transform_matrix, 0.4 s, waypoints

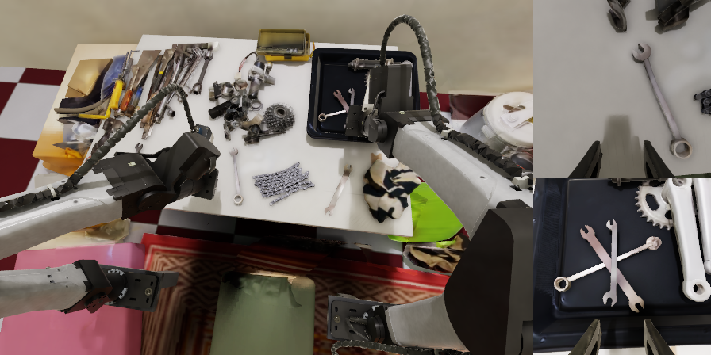R 454 -248 82, 59 -2 -81, -3 -100 0, 39. L 275 115 70, 43 -2 -90, -13 -99 -4, 39. Camera 102 -84 618, 32 9 -94, 12 -99 -6
right matrix: 0.808 -0.032 0.588 0.454 -0.024 -0.999 -0.021 -0.248 0.588 0.003 -0.809 0.082; gripper: 0.039
left matrix: 0.896 -0.127 0.426 0.275 -0.130 -0.991 -0.022 0.115 0.425 -0.035 -0.904 0.070; gripper: 0.039

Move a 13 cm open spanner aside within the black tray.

right matrix: 0.743 -0.062 0.667 0.490 -0.045 -0.998 -0.043 -0.236 0.668 0.002 -0.744 0.068
left matrix: 0.879 -0.074 0.470 0.279 -0.064 -0.997 -0.038 0.241 0.472 0.003 -0.882 0.070
